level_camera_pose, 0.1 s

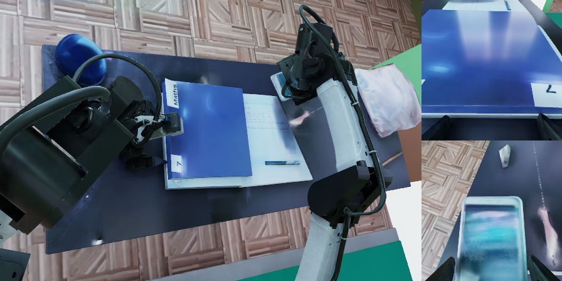R 627 652 431, 56 76 33, 49 2 -87, 74. L 279 712 232, 90 43 8, 10 -3 -99, 91. Camera 726, 47 83 29, 87 -50 0
R657663358556576533549502413074 L570678308590543508510497401091

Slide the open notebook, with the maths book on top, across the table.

R657663358556576533549502413060 L581676310591541502502500400091
